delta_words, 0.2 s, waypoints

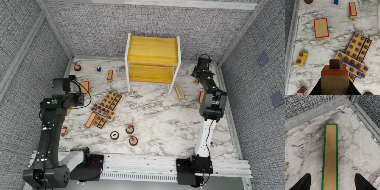R 440 924 671, 40 75 54, 83 -4 -55, 67. L -315 740 386, -2 82 57, 100 0 3, 31. Camera 981, 2 88 48, 100 -2 0

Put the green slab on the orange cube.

R right 3 up 8 away 13 tipaway 3 open 1 L right 0 tipaway 0 close 31
